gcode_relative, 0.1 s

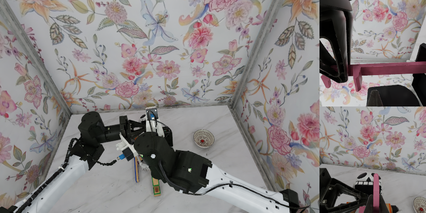R 296 -14 414, 97 11 -21, 12 -99 3, 6. L 319 11 371, 15 -99 0, 0 0 -100, 0. Camera -60 -28 866, 70 -3 -72, -6 -100 -2

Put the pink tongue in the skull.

T1 G91 G1 X-0.3 Y-0.4 Z-2.9 A-0.2 B0.0 C0.0 S0.0
